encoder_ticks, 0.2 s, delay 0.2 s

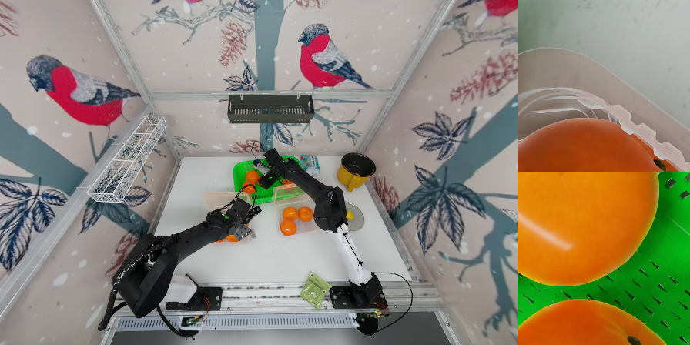R joints 32 147 137 -51 -6 -18, 511 27 57, 34 35 -88, 76 -64 4, 69. L joints -35 84 44 -25 -10 26, 277 146 45, 41 -8 -91, -78 -54 -31, 80. Camera -50 58 804, 64 0 -77, -1 -100 -1
2408,3721,3603,1468,1976,1847,69,1654,3008,2543,1763,1932,2339,80

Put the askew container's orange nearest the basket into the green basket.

2409,3726,3593,1483,1959,1845,90,1656,3013,2537,1794,1941,2353,66
